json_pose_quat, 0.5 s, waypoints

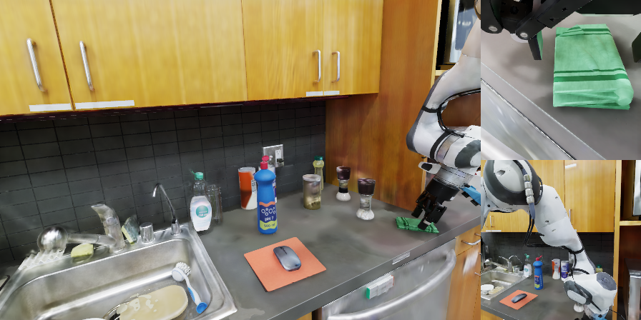R 423 -248 17, 31 27 -91, 65 -76 0, 87. Camera -21 575 441, 90 -38 -21, -40 -91 -8
{"arm": {"position": [0.423, -0.248, 0.017], "rotation": [0.076, -0.916, -0.341, -0.198], "gripper": 0.087}}

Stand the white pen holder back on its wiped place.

{"arm": {"position": [0.422, -0.250, 0.040], "rotation": [0.077, -0.916, -0.341, -0.198]}}
